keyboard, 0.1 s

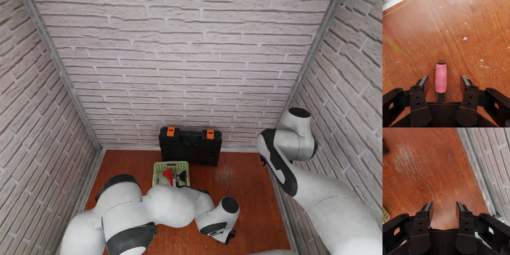R 370 782 505, 1 100 -1, 90 -1 -43, 36. L 158 1101 318, -1 100 -2, -90 0 44, 49. Camera 1157, 1 73 69, 100 -1 0

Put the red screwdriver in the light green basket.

L> f3 x1
